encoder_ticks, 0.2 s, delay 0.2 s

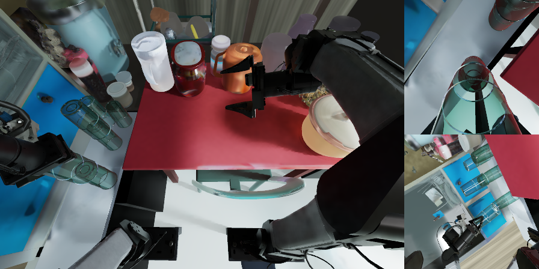R joints -8 101 91 -73 -71 32, 355 -66 267, 16 93 -32, -47 -21 -85, 92. L joints 46 74 70 -70 1 8, 184 365 188, 21 19 -96, 62 -79 -2, 62. Camera 55 -5 553, 50 1 -86, 1 -100 -1
1962,3199,3078,1213,1238,2409,92,2570,2885,2842,1255,2060,2137,62

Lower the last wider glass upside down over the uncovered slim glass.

1962,3199,3078,1213,1238,2409,92,2604,2924,2856,1256,2118,2346,21
